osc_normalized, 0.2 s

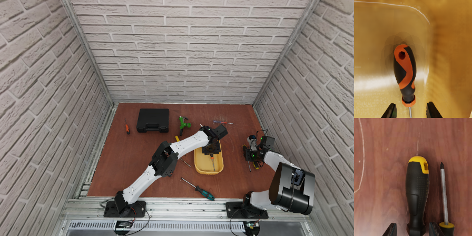R 291 -389 35, 47 0 -88, 0 -100 0, 36. L 295 -165 54, 8 -26 -96, -2 -96 26, 29. Camera -123 53 891, 63 0 -77, 1 -100 1

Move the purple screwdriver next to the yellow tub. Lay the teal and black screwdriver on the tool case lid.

[0.163, 0.037, 0.235, -0.019, -0.004, 0.165, 0.23, -0.149, 0.106, 0.223, -0.036, -0.095, -0.433, 0.26]
